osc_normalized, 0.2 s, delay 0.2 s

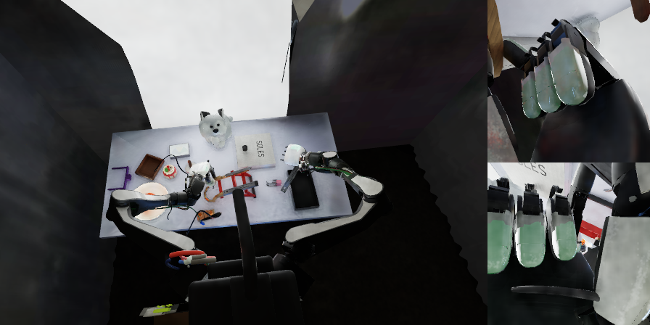R 407 -292 118, -22 5 -97, -63 -77 11, 20, tips 30 88 67, 35 44 75, 15 70 -3, 30 67 -19, 44 66 -31. L 402 101 65, 2 -50 -86, 99 13 -5, 11, tips 9 -91 84, 7 -54 87, 16 -80 19, 36 -79 13, 54 -79 7. Camera -182 -5 1281, 48 -3 -88, -9 -100 -1

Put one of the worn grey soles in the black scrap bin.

[-0.045, -0.097, -0.101, 0.031, 0.122, 0.329, 1.00, 0.000, 0.000, 0.000, 0.000, 0.000, 0.000, 0.000, 0.000, 0.000, 0.000, 0.000, 0.000, 0.000, 0.000, 0.000, 0.000, 0.000, 0.000, 0.000, 0.000, 0.000, 1.00, 0.000, 0.000, 0.000, 0.000, 0.000, 0.000, 0.000, 0.000, 0.000, 0.000, 0.000, 0.000, 0.000, 0.000, 0.000]
